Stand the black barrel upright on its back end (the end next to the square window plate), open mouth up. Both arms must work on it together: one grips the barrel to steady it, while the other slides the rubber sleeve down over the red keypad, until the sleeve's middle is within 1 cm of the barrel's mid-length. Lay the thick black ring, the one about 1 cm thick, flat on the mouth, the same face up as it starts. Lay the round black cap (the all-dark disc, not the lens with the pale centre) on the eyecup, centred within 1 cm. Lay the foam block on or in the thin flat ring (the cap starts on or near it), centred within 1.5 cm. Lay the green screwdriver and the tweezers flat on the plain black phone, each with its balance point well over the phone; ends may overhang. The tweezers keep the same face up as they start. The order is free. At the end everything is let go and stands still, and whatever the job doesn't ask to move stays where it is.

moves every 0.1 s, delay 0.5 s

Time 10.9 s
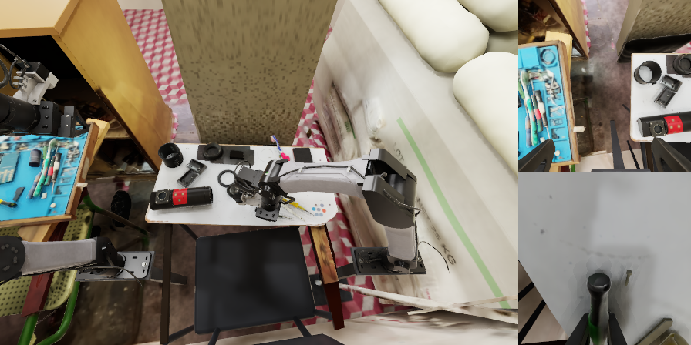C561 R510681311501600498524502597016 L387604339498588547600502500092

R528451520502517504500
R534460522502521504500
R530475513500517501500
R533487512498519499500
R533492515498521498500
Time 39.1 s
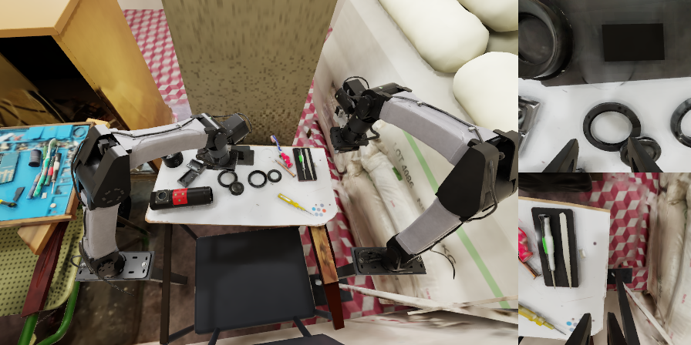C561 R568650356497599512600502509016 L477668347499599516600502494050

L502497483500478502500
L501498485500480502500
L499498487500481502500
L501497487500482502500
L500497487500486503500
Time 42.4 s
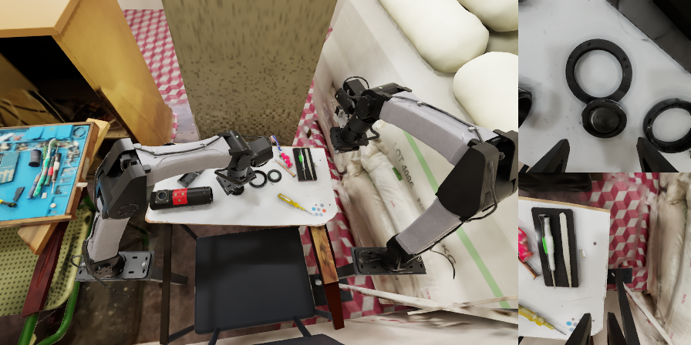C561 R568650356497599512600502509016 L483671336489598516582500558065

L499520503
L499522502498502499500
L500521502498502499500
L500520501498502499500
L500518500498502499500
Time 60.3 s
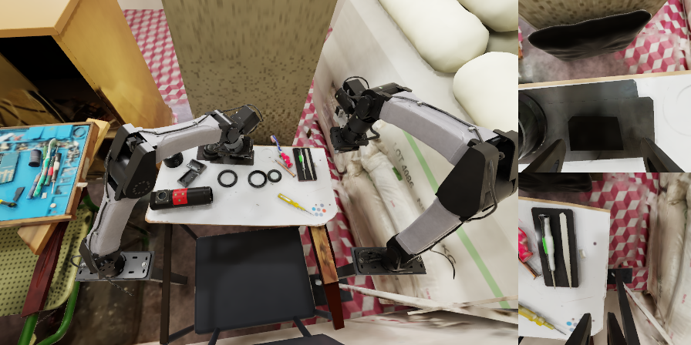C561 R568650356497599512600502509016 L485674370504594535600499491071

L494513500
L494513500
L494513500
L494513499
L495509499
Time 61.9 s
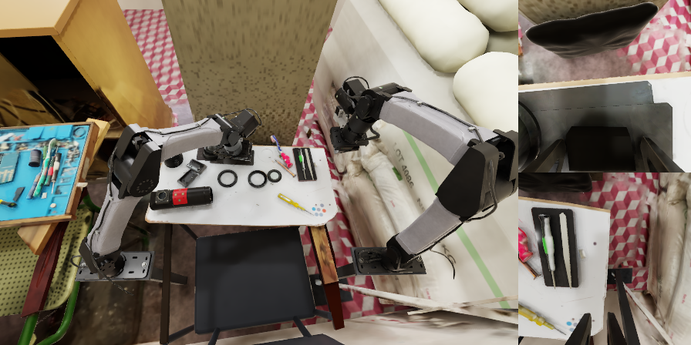C561 R568650356497599512600502509016 L484679371503594533600500491072

L501498500500500500494
L501497500500500500504
L501496500
L499484498
L497472497
L500460491501501499500
L504447486503502497500
L503449478505501496500
L500455472506501494500
L495471460504500496500
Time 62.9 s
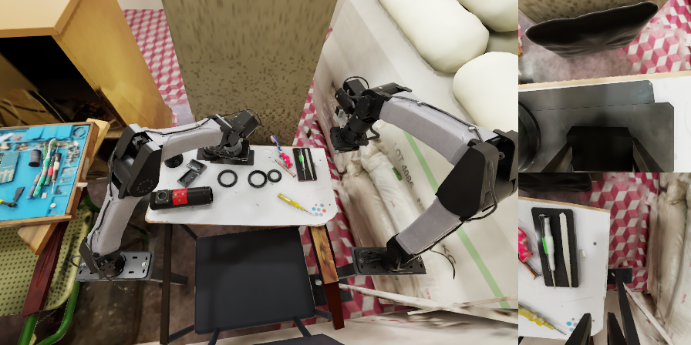C561 R568650356497599512600502509016 L483679370503594533600500491049

L493483459504499496500
L494489462504498496500
L495487468505497495500
L499484476506497495500
L502481488507497494500
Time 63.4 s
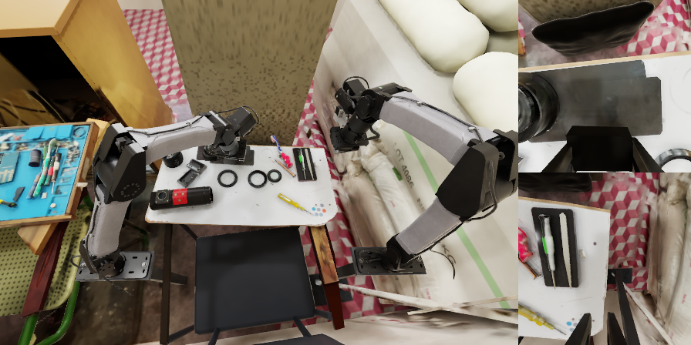C561 R568650356497599512600502509016 L480670361504595532599500488049

L503487498506496495500
L502493504506496496500
L501496505505496497500
L500498505504496498500
L501498505504496498500
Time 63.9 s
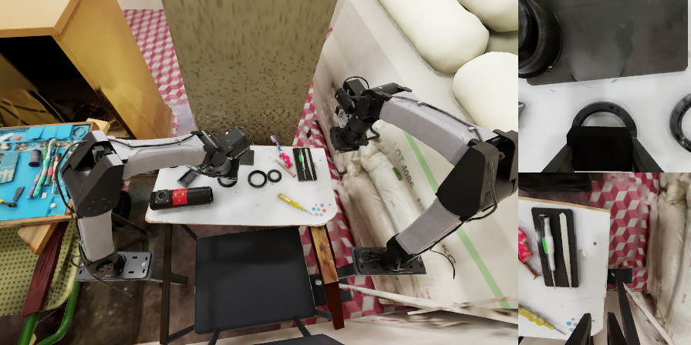C561 R568650356497599512600502509016 L476673346503595530599501487049

L501499505504496498500
L499502503503496499500
L498504503503496500500
L499502503503497500500
L499503502503497500500
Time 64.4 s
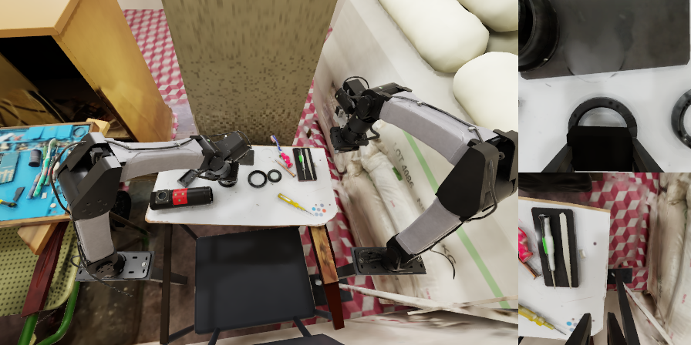C561 R568650356497599512600502509016 L476675346504595531599499487049

L498504502502497501500
L498503502502497501500
L498502502502497501500
L499501502502497501500
L498501502502497501500
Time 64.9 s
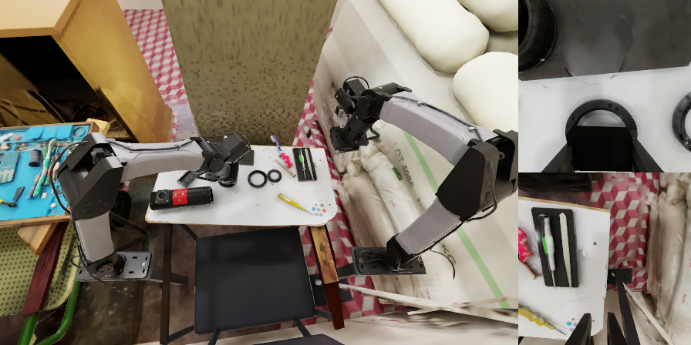C561 R568650356497599512600502509016 L476676346505595531599499488048

L498501502502497501500
L498501502502497501500
L498501502502497501500
L498502502
L498502501
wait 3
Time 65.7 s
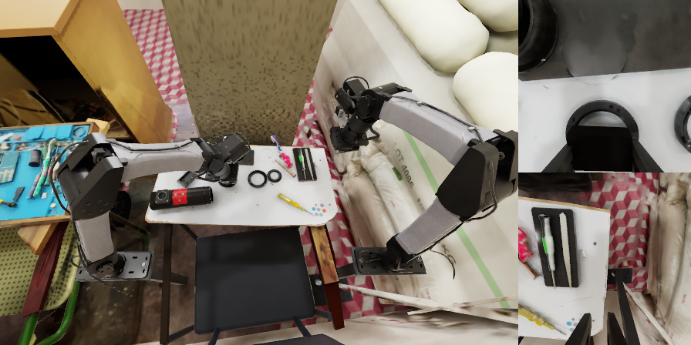C561 R568650356497599512600502509016 L476676346504595532599499489048

hold
L501499500500500500520
L501499500500500500520
L501499500500500500512
hold
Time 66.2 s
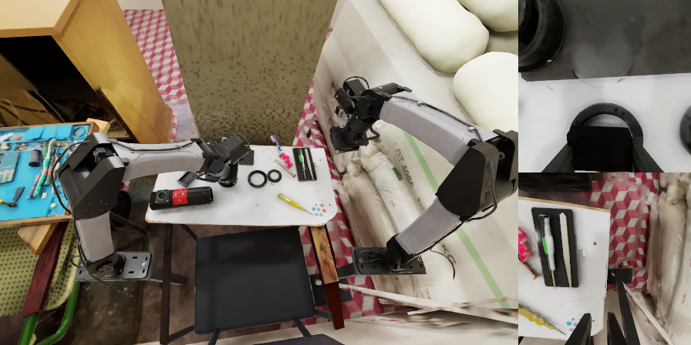C561 R568650356497599512600502509016 L475677347503594533600500491048

hold
hold
L499485494499501501500
L497471488498502501500
L484454486497505501500
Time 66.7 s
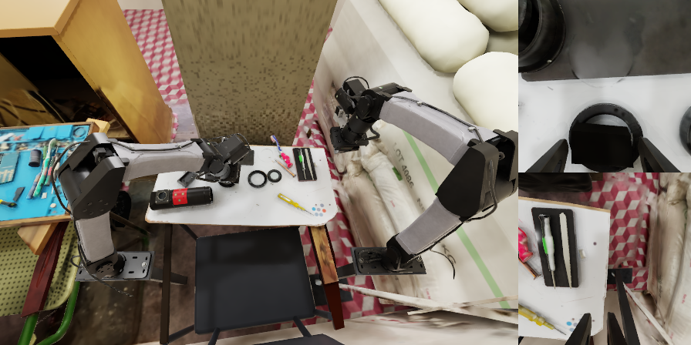C561 R568650356497599512600502509016 L475677347503594533600500491067

L471438487496508501500
L459430487496515500500
L449434485495521500500
L447452480493525503506
L448469471491528506506
L466485472491523506500
L477493473491523505500
L484497476492522504500
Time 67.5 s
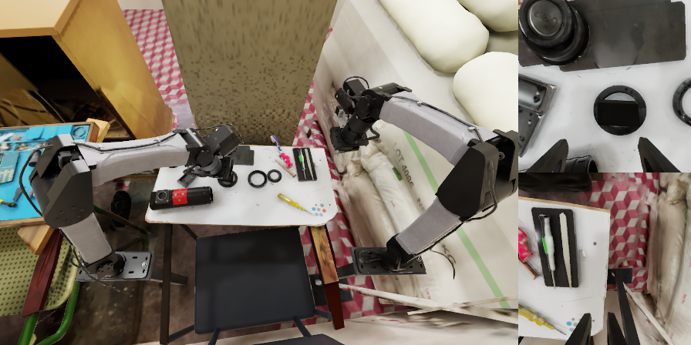C561 R568650356497599512600502509016 L466659345505594533599500484067

L486497476492525504505
L486495478492527504505
L489494479492529503505
L490495478491529503500
L491495476491530503500
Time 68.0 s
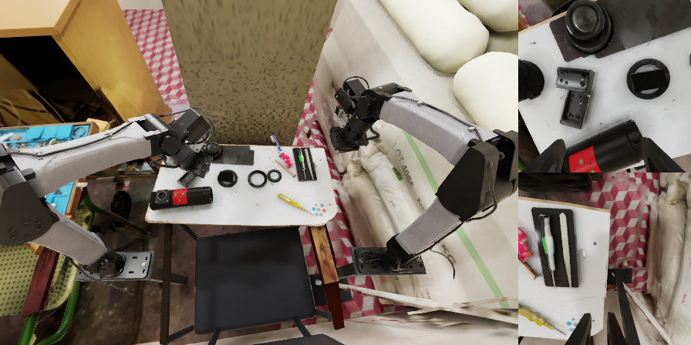C561 R568650356497599512600502509016 L454654340505597526592506461072

L493496475491530503500
L494498474491531503505
L495500473490531504505
L496502472490532504505
L496504471490531504500
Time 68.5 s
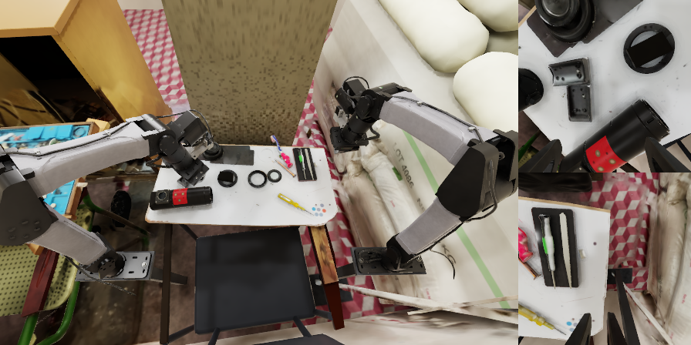C561 R568650356497599512600502509016 L451656336503598518576509436079

L497504474490524503500
L497505474490522503500
L497505476490520503500
L497507475490520504500
L496507476490516503500
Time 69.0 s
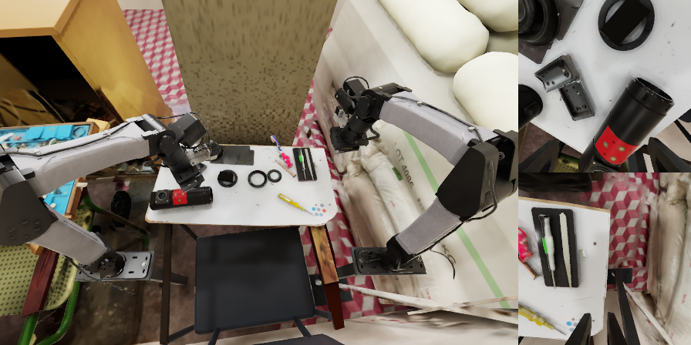C561 R568650356497599512600502509016 L450656331502599513552510415086

L495507477490516503505
L494507478490517504505
L494508477489518504500
L494507478489515503500
L494505480490511502500
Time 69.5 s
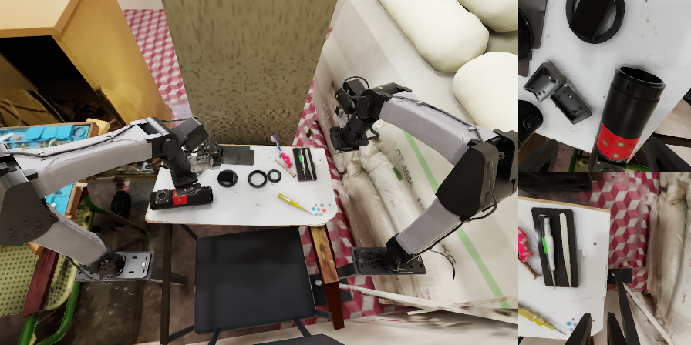C561 R568650356497599512600502509016 L450658328500600509533509406086

L495502481491508501500
L495502481492506501500
L495502482492504501500
L496501482492504501500
L497499485493503500500
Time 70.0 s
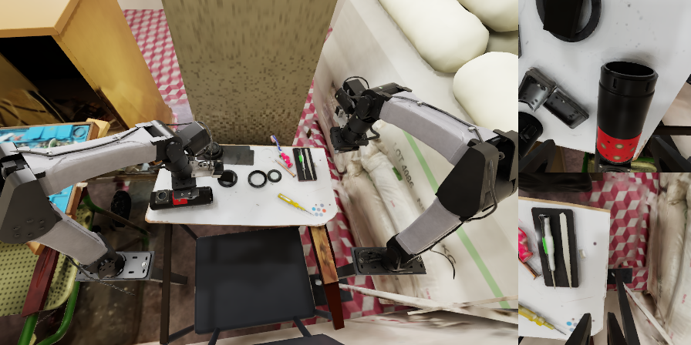C561 R568650356497599512600502509016 L449660326498600507520507402090

L498499489495502500500
L499499493497501500500
L499499497
hold
hold
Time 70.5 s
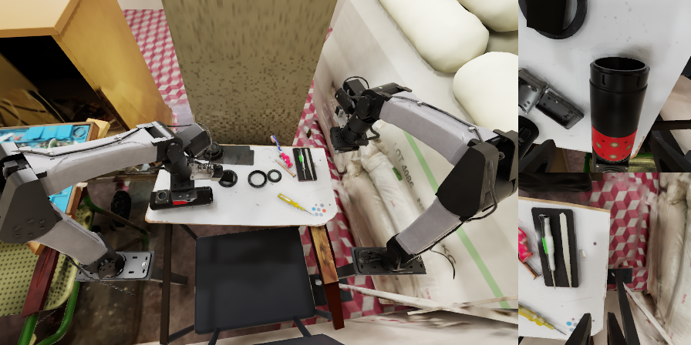C561 R568650356497599512600502509016 L449661323497600502516503401090

hold
hold
hold
hold
hold
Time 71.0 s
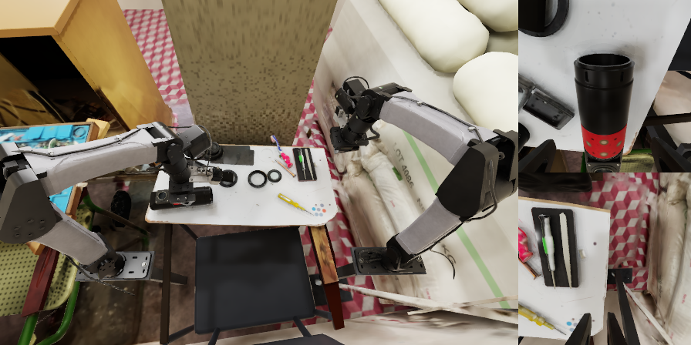C561 R568650356497599512600502509016 L448661321497600499514499401090

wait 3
L501509501501501505500
L501520502502503511500
L500528503502502510500
L498533505501500508500
L497529508502497503500
L501524512504497500500
L503518512504497499500
L502516511504497500500
L500515510503497501500
L498516508502497502500
L498515508502497502500
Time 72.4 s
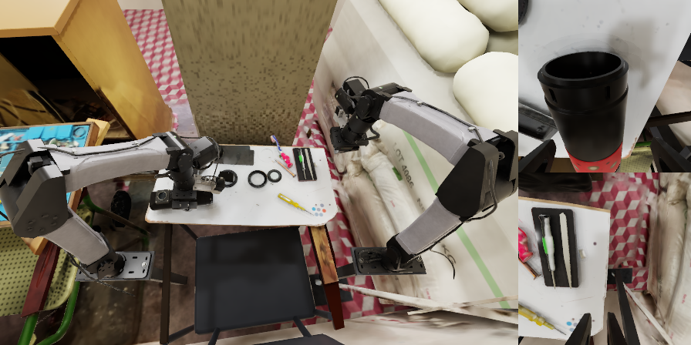C561 R568650356497599512600502509016 L447669319489599496510497401090

L498515508502497502500
L498514509502497502500
L498513509502497502500
L498512508502497502500
L498510508502497502500
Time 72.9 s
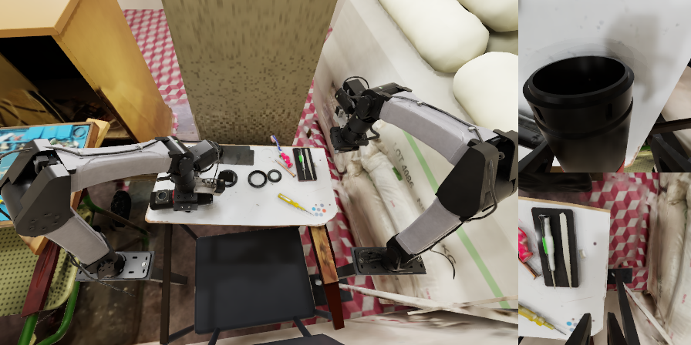C561 R568650356497599512600502509016 L447672318489599496510498401090

L499509509503497501500
L499509509503497501500
L499509509503497501500
L499508509503497501500
L499507508502498501500
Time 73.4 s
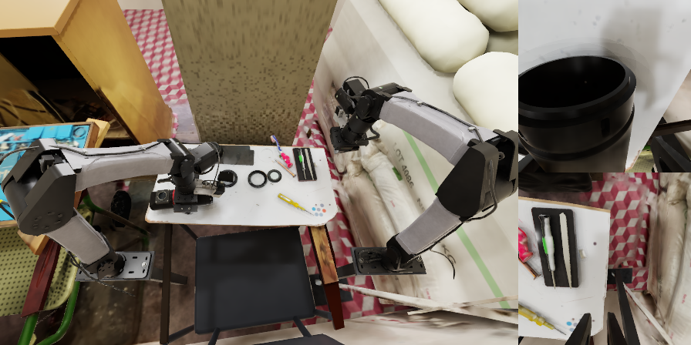C561 R568650356497599512600502509016 L447674318488599496510497401090

L499505505
L500502503
hold
hold
hold
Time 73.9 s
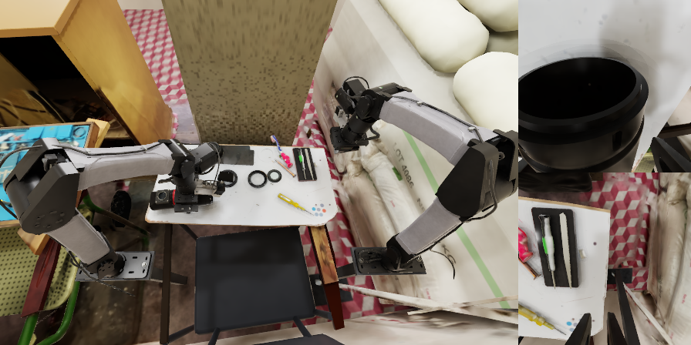C561 R568650356497599512600502509016 L446676319488599497512498401090

hold
L500500500500500500460
L500500500500500500460
L500499500500500500473
L500500499499500500481
L501500498499500500481
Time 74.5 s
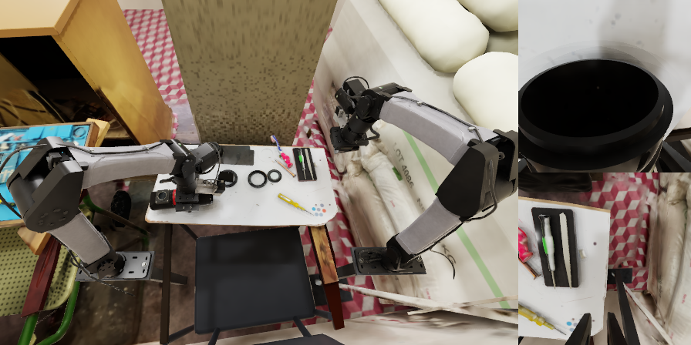C561 R568650356497599512600502509016 L446676320487599498512499401090

L501499499499500500481
L499498497
L497497496498500502490
L499486495498500501490
L501474495
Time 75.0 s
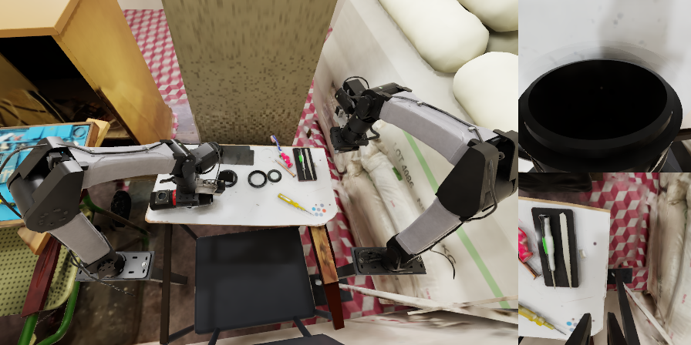C561 R568650356497599512600502509016 L446676321487599498512500401064

L504466497498499493490
L508459501500499485490
L510456500501499479490
L511451499503501475490
L513454496503504474490
L514459494503505473490
L516463495503506473490
L519463498505506471490
L522461501507506469490
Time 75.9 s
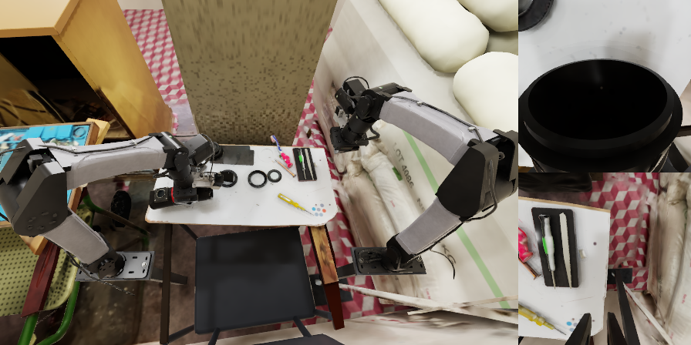C561 R568650356497599512600502509016 L448668323501600499518499402064

L524459502508506468490
L526457503509507467490
L528455504510507466490
L528457505511507465490
L527457505512507465490
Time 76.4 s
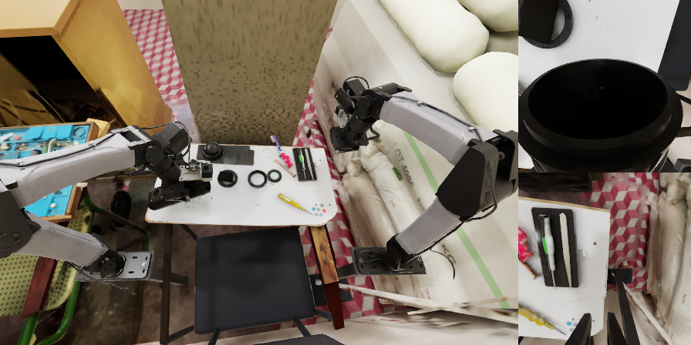C561 R568650356497599512600502509016 L448658320525597498518493402064

L527457506513507464490
L528454507515508463490
L529453508516508463490
L530451508517508462490
L530450508518508462490
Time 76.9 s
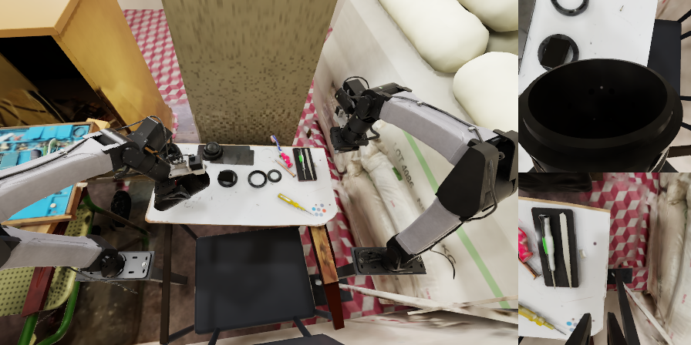C561 R568650356497599512600502509016 L451652320550586500517491402064

L529450508518507461490
L526449508519507462490
L524449507519507463490
L522448507519507465490
L521447506520508466490
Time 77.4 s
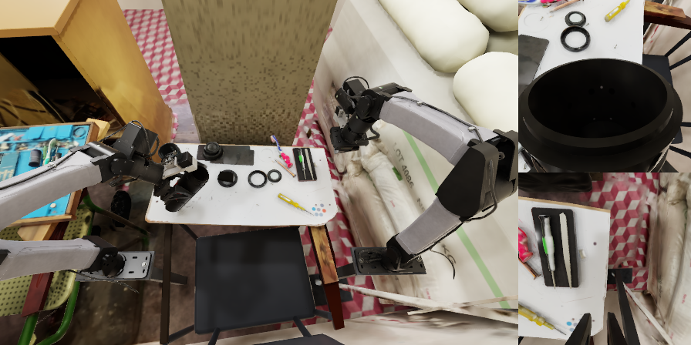C561 R568650356497599512600502509016 L454650320572569504515490402064

L519446505520508468490
L518448503520508470490
L517449502519508472490
L516452500519509474490
L514457499517508478490
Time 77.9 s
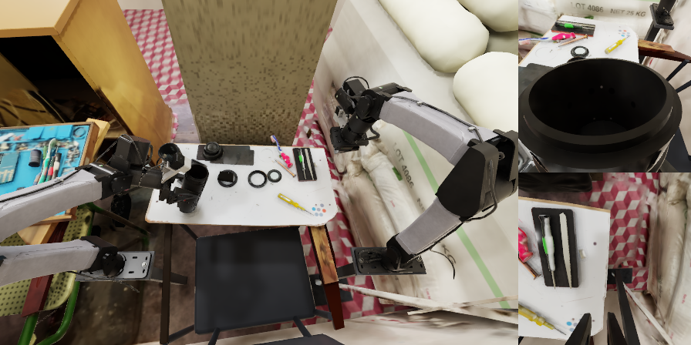C561 R568650356497599512600502509016 L457649321587548509516490402064

L512460497515508481490
L511463496514508484490
L510466495512508485490
L509467495513508487490
L508466495514507488490
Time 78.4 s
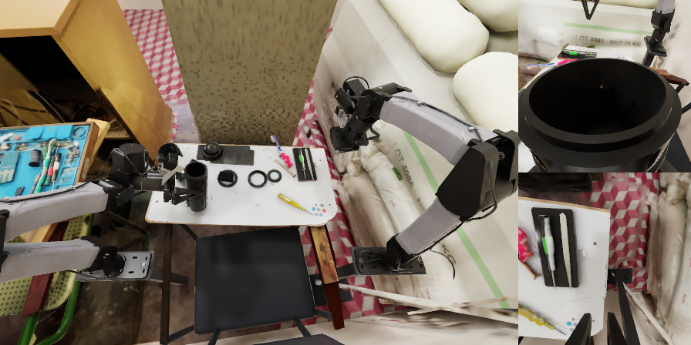C561 R568650356497599512600502509016 L460647322595529512515489402064

L508464496516507489490
L507465496516507490490
L507466496516508491490
L507467496515508491490
L506468497515507491490
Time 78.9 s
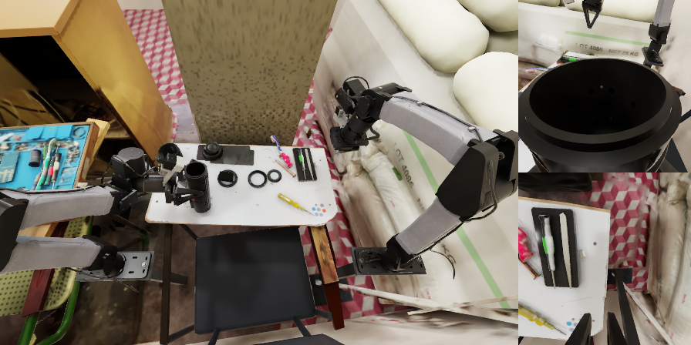C561 R568650356497599512600502509016 L460648322596524512516485402064

L506470499515505492490
L505474502513503493490
L504479503511501495490
L502486504507500497490
L501492504504499499490
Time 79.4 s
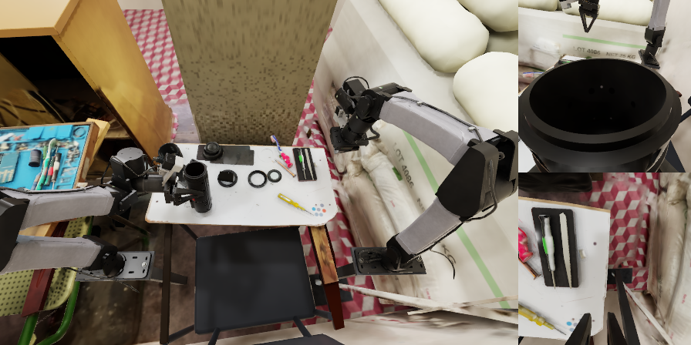C561 R568650356497599512600502509016 L461646320597521509511487402064

L501496504
L501499504
L500500503
L500501503
L500502502
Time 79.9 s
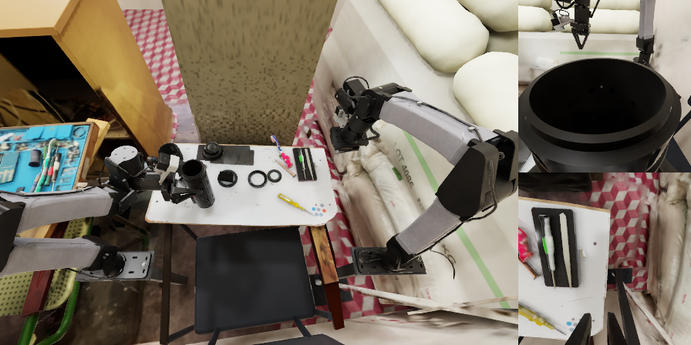C561 R568650356497599512600502509016 L462639320599514507507497400064

L500502502
L499503502
L499503502
L499506502500499500490
L500510502501499500490
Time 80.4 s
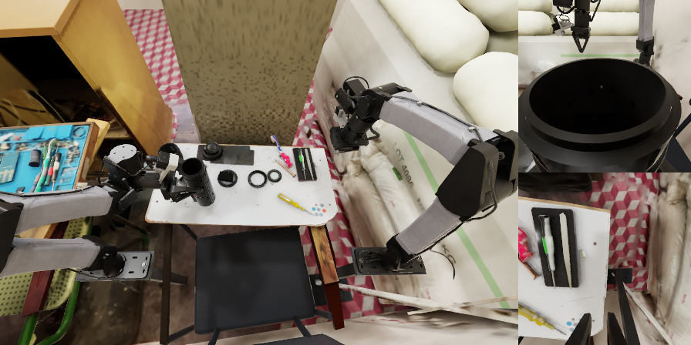C561 R568650356497599512600502509016 L462639320599514507507498400064

L500514502
L499520501
L499523499
L498523497
L497520495
L497519495
L497519494
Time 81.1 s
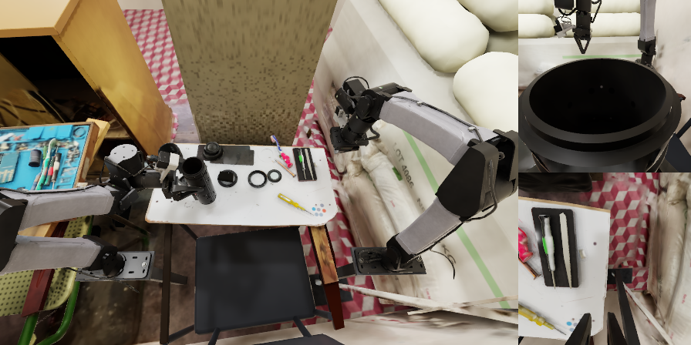C561 R568650356497599512600502509016 L463640322599513508508500400064

L497519494
L496520494497500501490
L497519494497500501490
L497519494496500502490
L496518493496500502490
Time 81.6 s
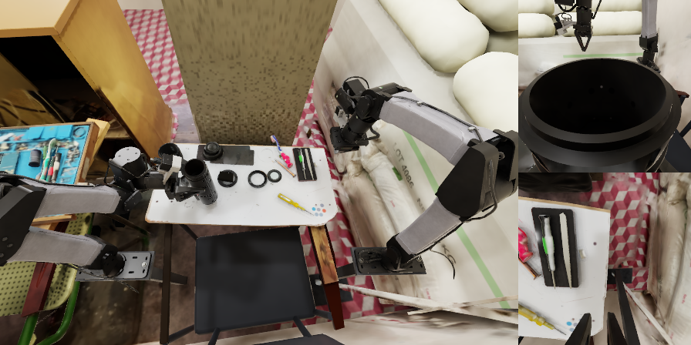C561 R568650356497599512600502509016 L463643322599512508508501400064

L496516492496500502490
L496516492496500502490
L496516492496500502490
L496516492496500502490
L496515492496500502490
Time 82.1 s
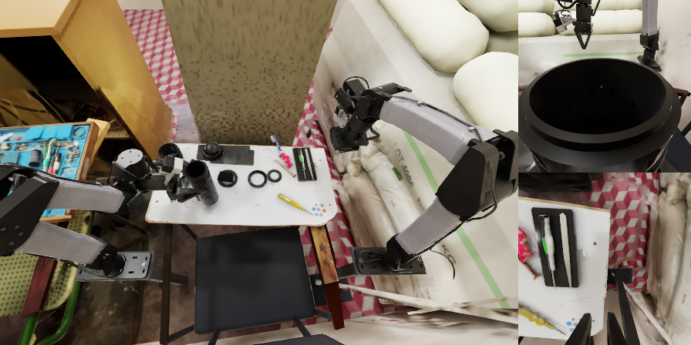C561 R568650356497599512600502509016 L463645323599512508508501400064

L497513494496500502490
L498506497
L499502499
hold
hold
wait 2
